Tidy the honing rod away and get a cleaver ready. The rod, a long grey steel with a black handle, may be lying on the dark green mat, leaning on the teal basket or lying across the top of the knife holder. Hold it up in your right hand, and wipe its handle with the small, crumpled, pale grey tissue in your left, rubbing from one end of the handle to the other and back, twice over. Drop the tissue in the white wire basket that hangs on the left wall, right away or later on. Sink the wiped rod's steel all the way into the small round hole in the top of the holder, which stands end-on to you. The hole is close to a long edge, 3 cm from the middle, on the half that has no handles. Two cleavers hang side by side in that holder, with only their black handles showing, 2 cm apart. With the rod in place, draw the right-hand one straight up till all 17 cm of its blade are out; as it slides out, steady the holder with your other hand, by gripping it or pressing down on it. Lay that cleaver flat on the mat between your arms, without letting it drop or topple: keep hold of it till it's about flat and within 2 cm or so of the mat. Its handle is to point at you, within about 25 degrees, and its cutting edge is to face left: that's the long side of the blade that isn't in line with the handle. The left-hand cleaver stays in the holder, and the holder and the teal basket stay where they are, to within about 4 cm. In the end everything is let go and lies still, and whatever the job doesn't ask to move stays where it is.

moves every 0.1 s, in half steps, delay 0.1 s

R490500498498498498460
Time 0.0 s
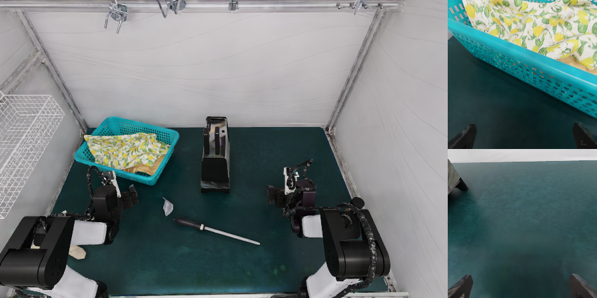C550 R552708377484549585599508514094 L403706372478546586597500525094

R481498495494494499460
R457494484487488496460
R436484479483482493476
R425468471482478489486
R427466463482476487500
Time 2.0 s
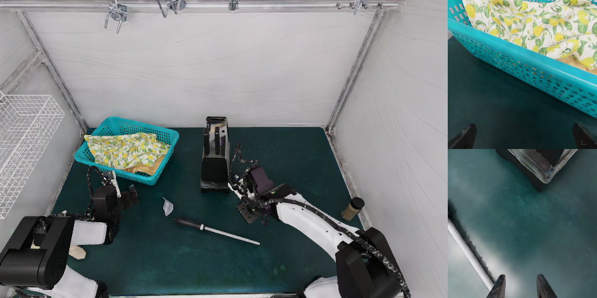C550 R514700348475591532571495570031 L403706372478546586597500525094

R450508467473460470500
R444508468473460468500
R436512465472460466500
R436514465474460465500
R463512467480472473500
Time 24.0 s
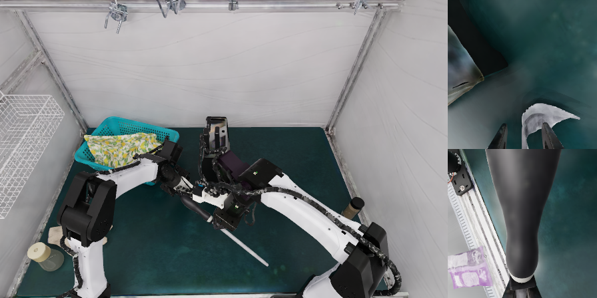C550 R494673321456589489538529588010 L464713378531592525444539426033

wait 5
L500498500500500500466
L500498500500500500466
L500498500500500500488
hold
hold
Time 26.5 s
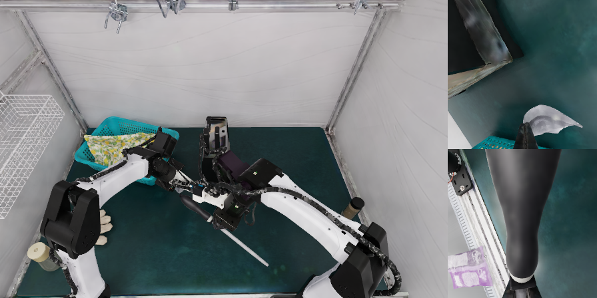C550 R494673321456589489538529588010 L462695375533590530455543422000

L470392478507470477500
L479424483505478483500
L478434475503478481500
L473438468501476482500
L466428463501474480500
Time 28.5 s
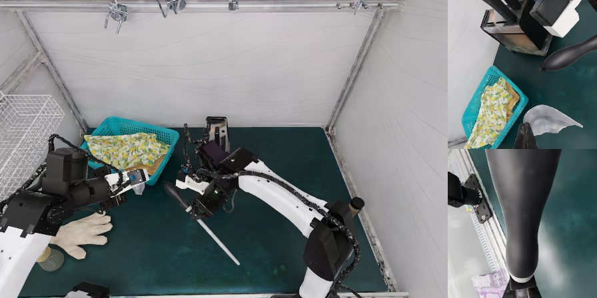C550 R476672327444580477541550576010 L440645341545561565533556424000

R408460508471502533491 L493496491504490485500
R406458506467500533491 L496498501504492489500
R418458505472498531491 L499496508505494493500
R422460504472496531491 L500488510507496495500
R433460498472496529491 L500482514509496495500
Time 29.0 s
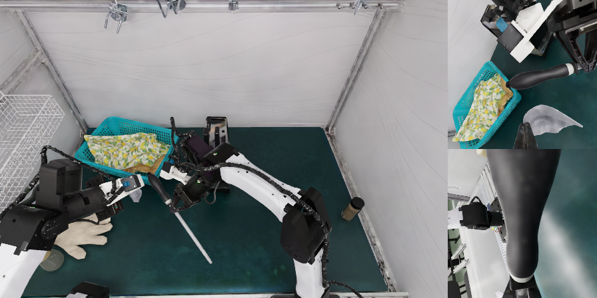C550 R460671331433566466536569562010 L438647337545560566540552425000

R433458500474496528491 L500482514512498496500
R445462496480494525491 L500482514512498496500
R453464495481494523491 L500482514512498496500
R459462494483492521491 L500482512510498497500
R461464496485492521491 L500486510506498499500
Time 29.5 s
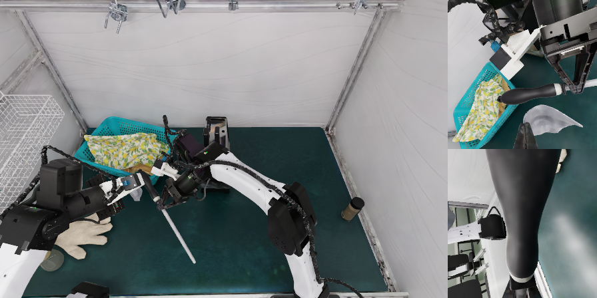C550 R451670333428555459531580552010 L439646339545558568541554426000

R465466493487492520491 L499492506
R470470490487492518491 L498494502
R474470490491492518491 L498494500
R472468492493492517491 L498496500
R473468494493492517491
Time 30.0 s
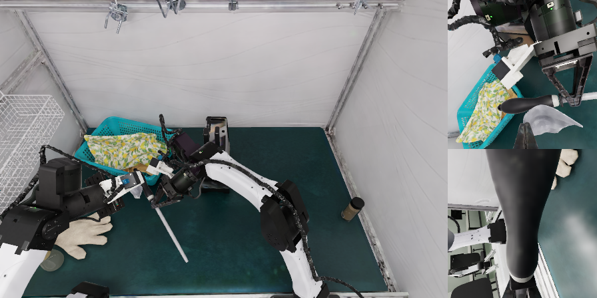C550 R448669334426549455528584546010 L439646339545557569542554427000

R475468494493492517491 L498496500
R481470493495492517491 L498496500
R486472490498494514491 L498496498
R488472490500494514491 L500496498
R491472491500494512491 L500496498
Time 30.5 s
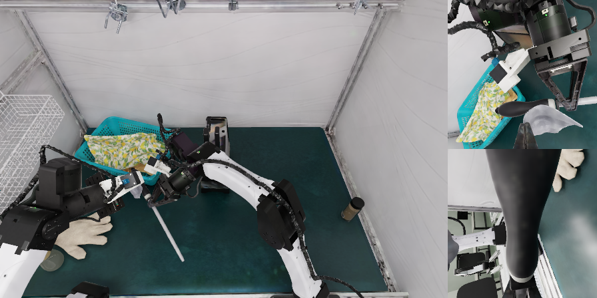C550 R446669334425546453526586544010 L438646339545557569542555427000

R492474489500492512491
R492476489500494510491
R495480493501496508491
R495488497501496506491
R498492500
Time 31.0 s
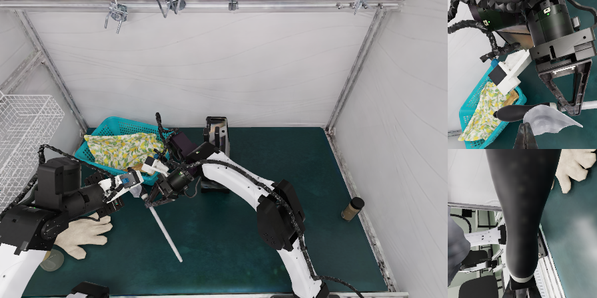C550 R444666332424542451521588543010 L438645339544557569542555428000

R500496502
R502504502
R502508502
R503508504
R503508504
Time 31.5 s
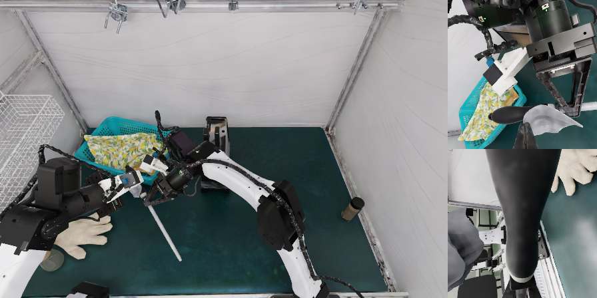C550 R444664332424541450519588544010 L438645339544557569542555428000

R502508502
R502506500
R502504500
R502504502
hold
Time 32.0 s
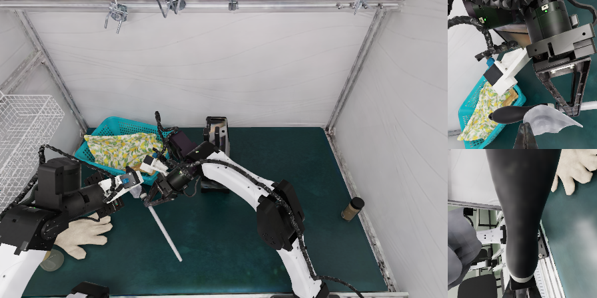C550 R444665332424542450519588544010 L438645339544557569542555428000

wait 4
L503506504
L503510508500502498500
L506520515498502498500
L509532521497504496500
L513538520497506496500
L516542522495506497500
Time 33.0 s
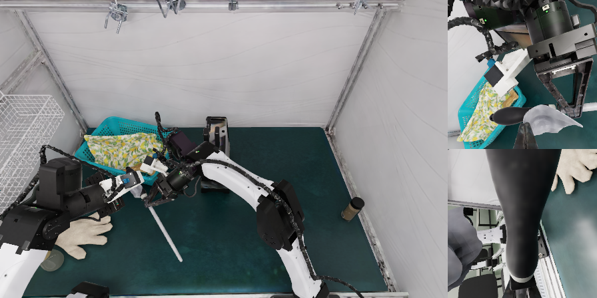C550 R444665332424542450519588544010 L439647340545557569542554427000

L513530520
L511520517
L510514511
L507512507
L500510516
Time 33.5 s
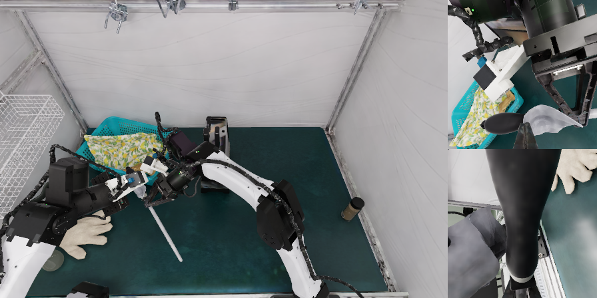C550 R444665332424542450519588544010 L439650342545558568542553426000

L493508523
L478496544
L468482557502506500500
L460468567506508499500
L461468565506510499500
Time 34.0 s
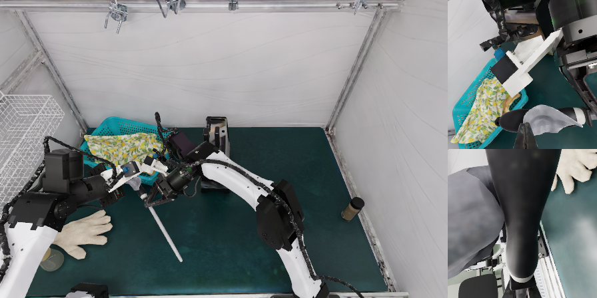C550 R444666333424542450520588544010 L433649352544559568545551427000

R500496498 L471484549502512502500
R500494498 L485492535502512502500
R500494498 L507500503500514500500
R500494500 L519502481500512498500
R500494500 L536510456500510498500
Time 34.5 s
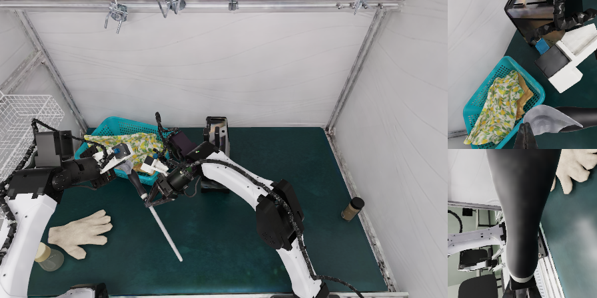C550 R444666333424542450520588544010 L428647359544559568544552427000

R500494498 L549520436502508498500
R500494498 L557536424
R500494500 L552542431
R500494500 L536536456
R500494500 L520528473498492500500
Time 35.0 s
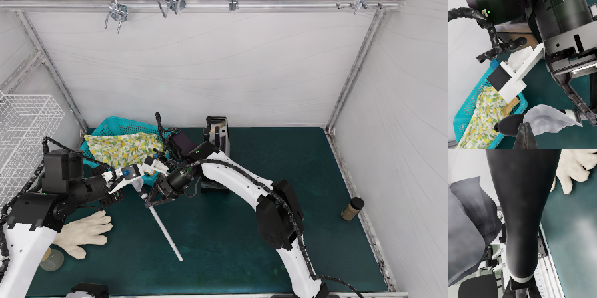C550 R444666333424542450520588544010 L438649345549558565539553424000

R500494500 L499518504498490500500
R500496500 L485512523498492500500
R500496500 L469500545
L457484561
L456472569
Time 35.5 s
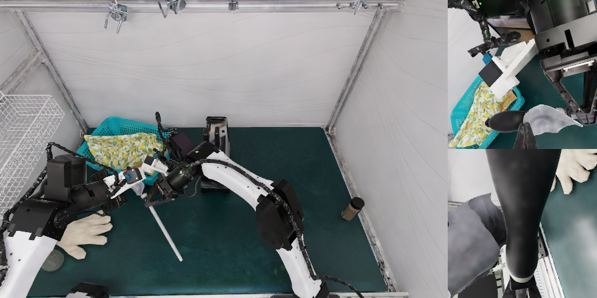C550 R444666333424542450520588544010 L435650348544559568545552427000

L463468564504510499500
L473484547502512502500
R500496498 L485494533502512500500
R500496498 L506502501500512500500
L519504481500512498500
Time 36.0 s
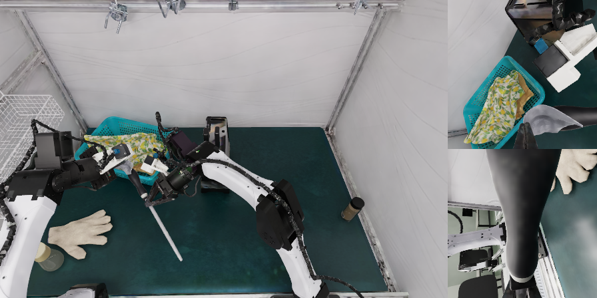C550 R444666333424542450520588544010 L428647359544559568545552427000

L536510456500510498500
L544518443500508498500
L540524447498506498500
L528530459
L520534473494496501500
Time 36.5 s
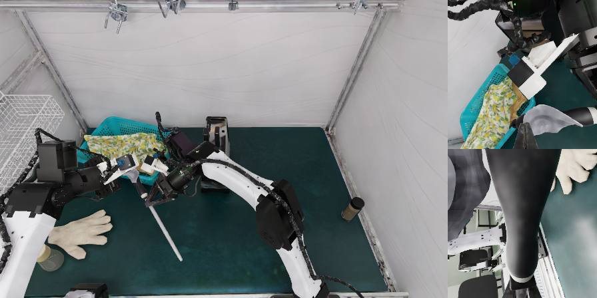C550 R444666333424542450520588544010 L434646351547557567541554426000

L520538475494496501500
L515528481
L510522486
L507518493
L505518495
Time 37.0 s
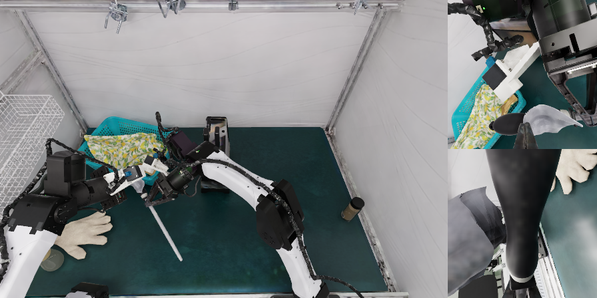C550 R444666333424542450520588544010 L438650345547558566541552425000

L507518495
L509518493
L511516490
L505514495
L502514500
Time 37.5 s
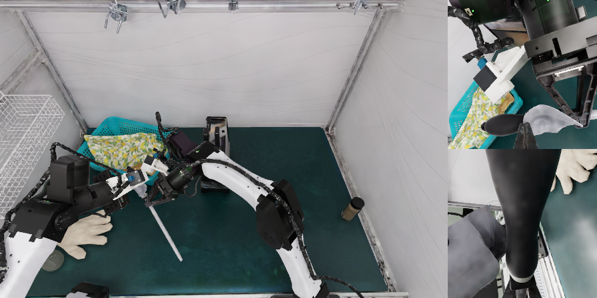C550 R444666333424542450520588544010 L440651343547558566541552425000

L501514504
L501514504
L503514504
L503514504
L503510504
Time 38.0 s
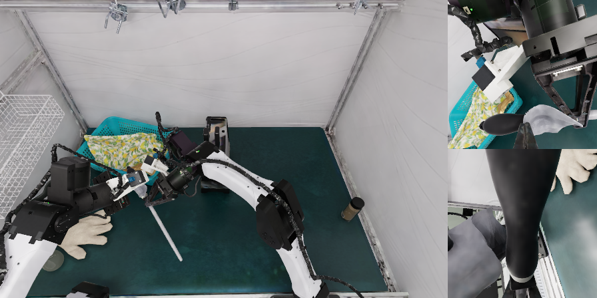C550 R444666333424542450520588544010 L440652343546559566542552425000

hold
hold
hold
hold
L497488496
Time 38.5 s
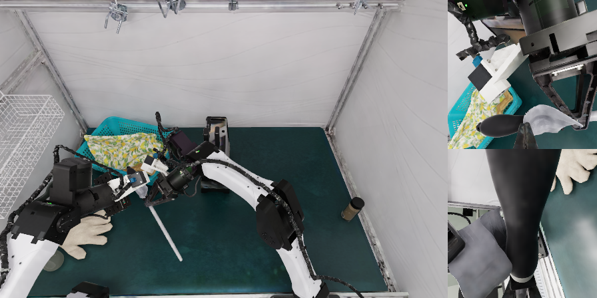C550 R444666333424542450520588544010 L440652343546559567542552425000

L495478493
L481452493499494496500
L470428492499488494500
L451406495498478490500
L438406493494472485500
L427412497489466481500
L423416500486464478500
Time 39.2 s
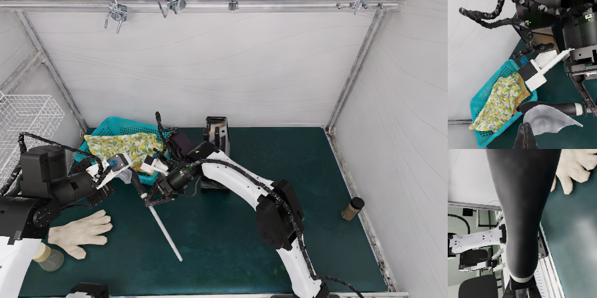C550 R444666333424542450520588544010 L430634345538552577555554436000

L425424512484464476500
L426426518486462474500
L424426522488462474500
L421426524490462473500
L413434526492462473500
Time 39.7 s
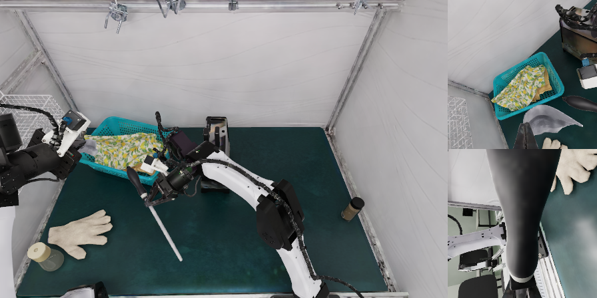C550 R444666333424542450520588544010 L410613353518549585579544458000

L410436520494460473500
L417454513494464473500
L426468507496470474500
L436482502494474475500
L434490502496474476500
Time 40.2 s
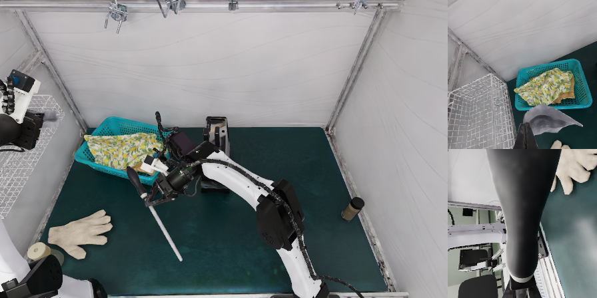C550 R444666333424542450520588544010 L390601359500546589592535482000

L430492505499474478500
L430502505497476478500
L427504509499476480500
L425510512501476482500
L427514509501478482500
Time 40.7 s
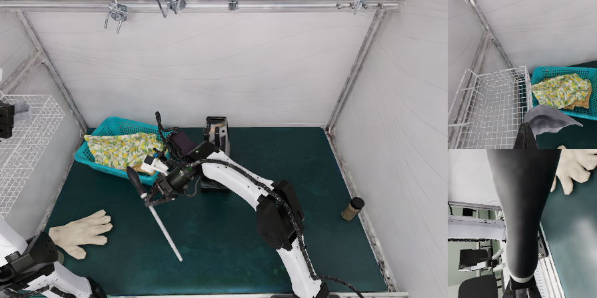C550 R444666333424542450520588544010 L373599361487546588597525501000

L445506509504484487500
L449506512505486491500
L457502511505490493500
L457504507505490493500
L458504506503490495500
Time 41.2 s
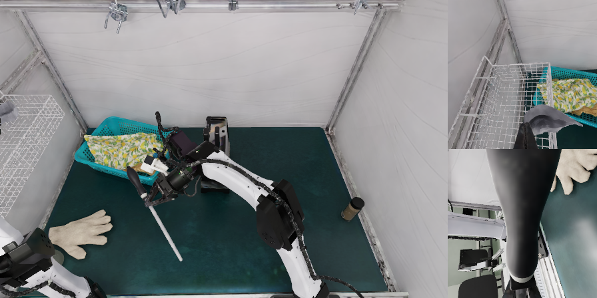C550 R444666333424542450520588544010 L363601362480545587597519512000

L467506507503492495500
L473506508503494495500
L473508506501494496500
L472502502502494498500
L472502502
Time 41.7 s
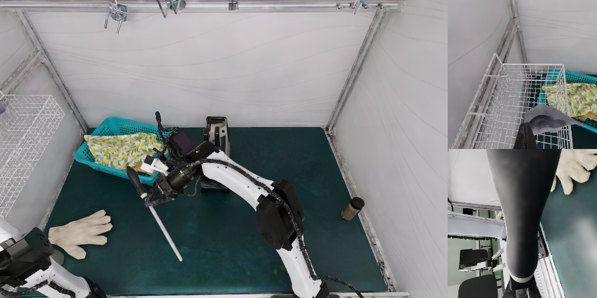C550 R444666333424542450520588544010 L359602363477544587597516517000

L472504502502494498500
L478502503
L488498502
L490500502
L492502499500500500540
